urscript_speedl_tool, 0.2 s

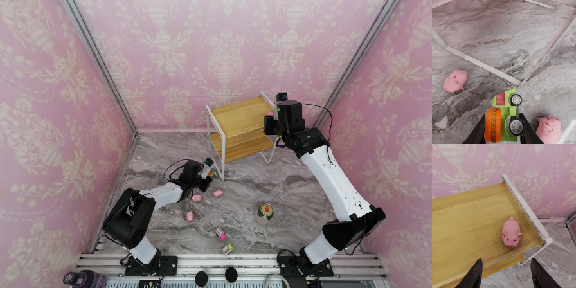R 223 522 548, -2 48 87, 100 0 2, 55. L -41 830 465, 50 66 56, 75 -1 -66, 36. Camera 906, -1 77 63, 100 1 0

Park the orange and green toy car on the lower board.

speedl(in_tool([-0.187, -0.127, -0.004, 0.82, -0.44, -0.03]), a=5) # right
rq_move(105) # right
speedl(in_tool([0.031, 0.117, -0.085, -0.56, 0.60, 0.67]), a=5) # left
rq_move(255) # left
